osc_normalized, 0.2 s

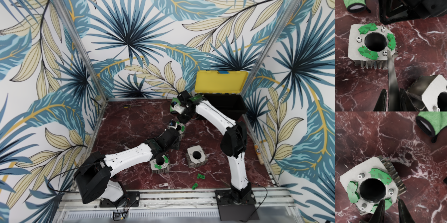R 411 -43 142, 21 18 -96, 70 -72 2, 19. L 279 4 148, 60 -43 -67, -35 -90 27, 17. Camera -102 69 880, 62 -2 -78, -2 -100 1

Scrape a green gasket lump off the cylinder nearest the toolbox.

[0.000, 0.000, 0.000, 0.000, 0.000, 0.000, 0.56, -0.001, -0.001, 0.002, 0.005, 0.000, 0.006, 1.00]
